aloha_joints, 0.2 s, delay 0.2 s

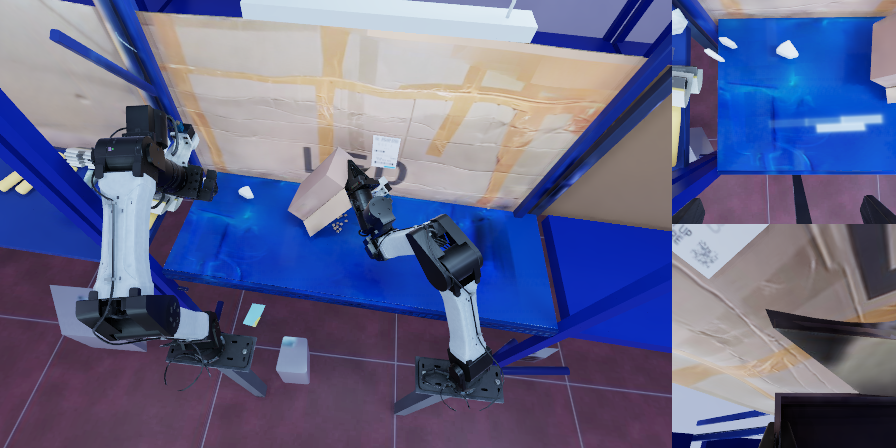R joints 38 125 64 77 14 116, 476 12 226, 88 39 26, 0 55 -83, 3. L joints 12 77 98 -84 6 12, 277 352 319, 46 0 -89, -3 -100 -1, 95. Camera -176 0 938, 54 4 -84, 11 -99 3
[0.213, 1.350, 1.717, -1.467, 0.102, 0.217, 1.00, 0.667, 2.185, 1.120, 1.336, 0.241, 2.023, 0.04]

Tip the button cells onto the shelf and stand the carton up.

[0.213, 1.350, 1.717, -1.467, 0.102, 0.217, 1.00, 0.666, 2.176, 1.119, 1.365, 0.227, 2.042, 0.00]
